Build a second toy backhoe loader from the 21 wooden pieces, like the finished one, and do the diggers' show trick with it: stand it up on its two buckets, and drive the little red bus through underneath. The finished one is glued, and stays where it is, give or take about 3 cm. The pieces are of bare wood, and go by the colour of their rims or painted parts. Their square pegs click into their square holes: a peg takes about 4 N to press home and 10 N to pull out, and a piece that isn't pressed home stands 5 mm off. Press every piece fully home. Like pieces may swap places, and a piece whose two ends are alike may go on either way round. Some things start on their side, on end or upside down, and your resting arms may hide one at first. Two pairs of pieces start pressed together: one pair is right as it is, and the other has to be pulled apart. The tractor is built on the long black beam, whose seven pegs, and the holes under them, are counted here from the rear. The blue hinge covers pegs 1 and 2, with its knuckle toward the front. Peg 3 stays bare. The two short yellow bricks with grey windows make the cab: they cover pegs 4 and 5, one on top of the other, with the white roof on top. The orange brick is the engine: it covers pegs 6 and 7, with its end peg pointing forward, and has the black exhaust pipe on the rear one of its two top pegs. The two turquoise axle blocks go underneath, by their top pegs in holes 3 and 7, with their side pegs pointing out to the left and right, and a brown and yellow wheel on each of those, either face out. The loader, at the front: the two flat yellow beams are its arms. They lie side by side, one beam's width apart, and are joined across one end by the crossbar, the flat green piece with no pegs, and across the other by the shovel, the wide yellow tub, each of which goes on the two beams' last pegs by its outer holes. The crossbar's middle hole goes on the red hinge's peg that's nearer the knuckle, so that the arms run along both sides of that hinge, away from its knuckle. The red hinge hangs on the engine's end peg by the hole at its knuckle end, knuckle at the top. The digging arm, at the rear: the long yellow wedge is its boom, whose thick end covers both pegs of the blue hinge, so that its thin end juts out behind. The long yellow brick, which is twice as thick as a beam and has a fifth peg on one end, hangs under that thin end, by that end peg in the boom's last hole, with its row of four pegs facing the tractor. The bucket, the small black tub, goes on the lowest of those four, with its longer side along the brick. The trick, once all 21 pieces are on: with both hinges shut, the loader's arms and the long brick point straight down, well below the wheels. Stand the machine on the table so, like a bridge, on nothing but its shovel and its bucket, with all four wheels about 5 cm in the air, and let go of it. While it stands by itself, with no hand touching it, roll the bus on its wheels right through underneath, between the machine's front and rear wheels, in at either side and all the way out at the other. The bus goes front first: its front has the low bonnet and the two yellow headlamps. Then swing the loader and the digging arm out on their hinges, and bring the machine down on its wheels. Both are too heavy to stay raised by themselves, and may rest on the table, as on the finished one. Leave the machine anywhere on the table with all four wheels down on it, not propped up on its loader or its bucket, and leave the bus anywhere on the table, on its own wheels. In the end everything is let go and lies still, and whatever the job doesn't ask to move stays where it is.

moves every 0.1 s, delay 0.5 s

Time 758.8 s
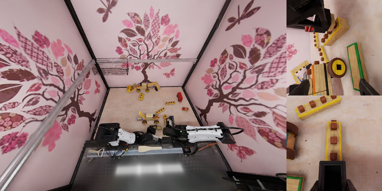C551 R562700325498576565600499503031 L529699311569542559485588455065

R500496505504501500490
R500496505504501500490
R500497504503501500490
R500498503
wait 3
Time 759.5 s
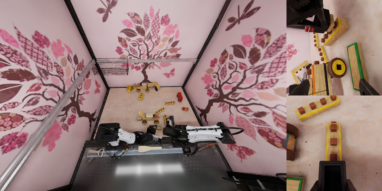C551 R562700325498575566600499503031 L529699311569542559485588455065

hold
hold
hold
hold
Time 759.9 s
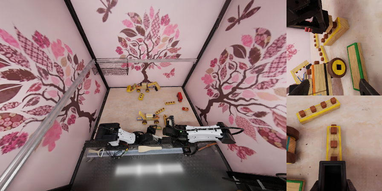C551 R562699326499574568600499503031 L529699311569542559485588455065

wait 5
R500500499
R500501499501499500490
R500502499
R500504499
R500506499
R500507498
R500507498
R500507498
R500507498
R500507498
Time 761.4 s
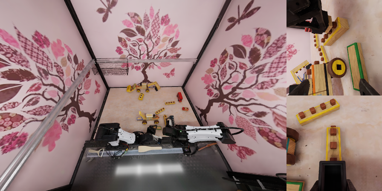C551 R562699326499573568600499502031 L529699311569542559485588455065

R500507498
R500507497
R501507496
R501507496
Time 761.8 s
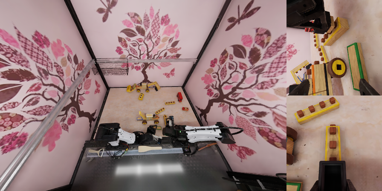C551 R562700326499573569600499502031 L529699311569542559485588455065

R501508496497499500490
R501507496497499500490
R501507496497499500490
R501508495497499500490
